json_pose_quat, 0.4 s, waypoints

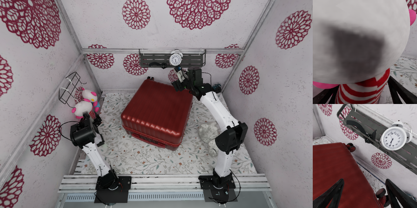R 525 -85 348, 83 38 -41, 52 -80 31, 84. L 424 552 90, 86 51 0, 51 -86 -2, 92. Camera -125 59 894, 63 -1 -77, -1 -100 0
{"right": {"position": [0.525, -0.085, 0.348], "rotation": [0.023, -0.779, -0.316, -0.541], "gripper": 0.084}, "left": {"position": [0.424, 0.552, 0.090], "rotation": [0.193, -0.685, -0.181, -0.678], "gripper": 0.092}}

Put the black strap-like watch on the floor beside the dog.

{"right": {"position": [0.572, -0.059, 0.379], "rotation": [0.081, -0.738, -0.206, -0.638]}, "left": {"rotation": [0.194, -0.685, -0.180, -0.679]}}
